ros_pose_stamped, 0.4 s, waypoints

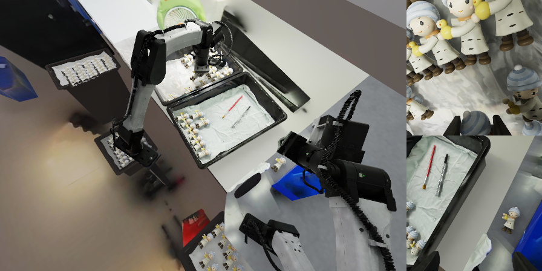R 237 -207 226, 51 30 -81, 10 -95 -29, 70. L 466 280 89, 14 18 -97, -76 -61 -22, 30. Camera -84 -90 721, 38 24 -90, 54 -84 0
right_pose: {position: {x: 0.2367, y: -0.2071, z: 0.2261}, orientation: {x: -0.951, y: -0.011, z: -0.268, w: 0.155}}
right_gripper: {position: 0.0700}
left_pose: {position: {x: 0.4664, y: 0.2801, z: 0.0885}, orientation: {x: -0.897, y: 0.428, z: -0.024, w: 0.111}}
left_gripper: {position: 0.0304}

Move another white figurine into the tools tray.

right_pose: {position: {x: 0.2365, y: -0.2071, z: 0.2259}, orientation: {x: -0.951, y: -0.012, z: -0.268, w: 0.155}}
right_gripper: {position: 0.0702}
left_pose: {position: {x: 0.4814, y: 0.2817, z: 0.0708}, orientation: {x: -0.899, y: 0.423, z: -0.042, w: 0.103}}
left_gripper: {position: 0.0154}
